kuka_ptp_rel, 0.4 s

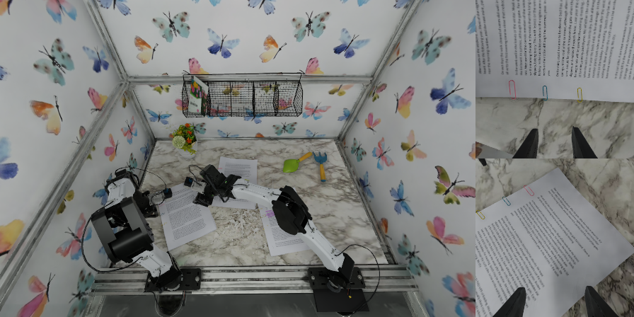R joints 55 145 122 -25 -16 -18, 323 248 65, 14 69 -71, 98 -19 1, 60. L joints 31 94 63 -61 10 95, 243 423 78, 6 -16 -99, -90 -44 1, 34. Camera -123 67 890, 63 -1 -78, -1 -100 0

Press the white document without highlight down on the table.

R: PTP_REL {A1 0.03, A2 -0.13, A3 -0.18, A4 0.19, A5 0.16, A6 0.27}
R: GRIP(59.4)
L: GRIP(34.0)
